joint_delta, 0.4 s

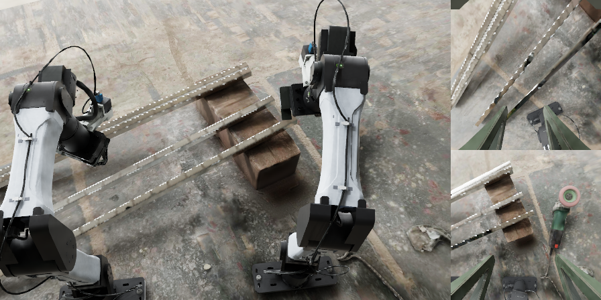R joints -13 76 99 -84 -7 -11, 272 -271 317, 49 1 -87, 0 -100 -1, 92. L joints -1 78 88 -88 6 28, 246 211 242, 18 -10 -98, -49 -87 0, 57. Camera -280 -25 963, 58 -7 -81, -12 -99 0

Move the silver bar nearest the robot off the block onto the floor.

L318549394532423603499
